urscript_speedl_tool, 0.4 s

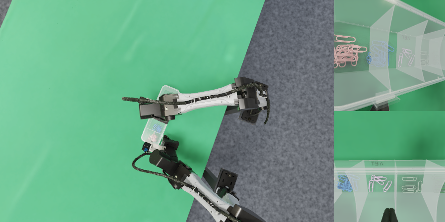R -20 877 71, -9 100 2, 39 2 92, 2. L -11 904 -48, -18 77 62, 29 -56 78, 2. Camera 961, 0 100 8, 100 0 0

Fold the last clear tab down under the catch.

speedl(in_tool([0.001, 0.000, 0.000, 0.00, 0.01, 0.00]), a=5) # right
rq_move(251) # right
speedl(in_tool([-0.001, 0.001, -0.001, 0.00, 0.00, 0.00]), a=5) # left
rq_move(252) # left
